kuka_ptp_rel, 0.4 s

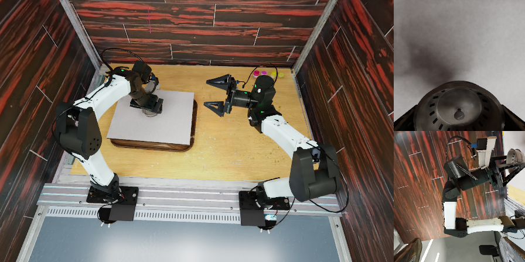R joints 16 77 47 31 -65 105, 291 -61 323, 15 99 1, -23 5 -97, 90. L joints -17 99 82 -59 6 1, 352 179 137, 20 -17 -97, -33 -94 10, 84. Camera -190 -31 886, 50 1 -86, 3 -100 1

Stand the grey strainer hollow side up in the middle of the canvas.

R: PTP_REL {A1 -0.04, A2 -0.04, A3 -0.03, A4 -0.05, A5 -0.02, A6 0.01}
R: GRIP(90.6)
L: PTP_REL {A1 0.07, A2 0.93, A3 -1.63, A4 5.92, A5 0.27, A6 0.12}
L: GRIP(59.5)
